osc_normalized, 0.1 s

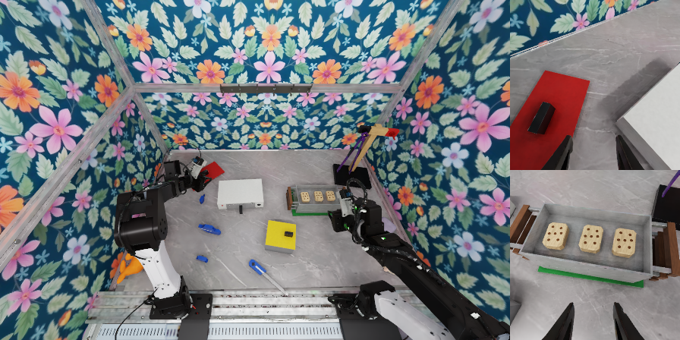R 291 -251 129, 73 15 -66, 18 -98 -2, 36. L 493 293 91, 65 -52 -55, -60 -80 5, 43. Camera -44 63 804, 63 0 -77, 0 -100 0

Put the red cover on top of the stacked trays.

[-0.009, 0.012, -0.007, 0.000, -0.013, 0.005, 0.21, 0.010, 0.056, -0.023, -0.006, -0.015, -0.029, 0.08]
